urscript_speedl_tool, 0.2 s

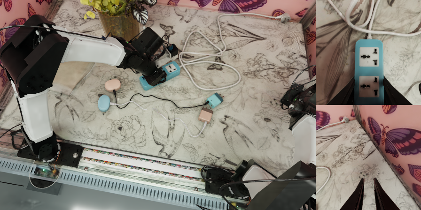R 442 579 312, 46 65 60, 79 0 -61, 24. L 9 681 453, 44 86 25, 50 -1 -87, 50. Camera 700, 0 90 43, 100 0 0

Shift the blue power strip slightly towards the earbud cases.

speedl(in_tool([0.000, 0.000, 0.000, 0.00, 0.00, 0.00]), a=5) # right
rq_move(188) # right
speedl(in_tool([-0.019, -0.011, -0.042, 0.00, 0.00, 0.00]), a=5) # left
rq_move(235) # left
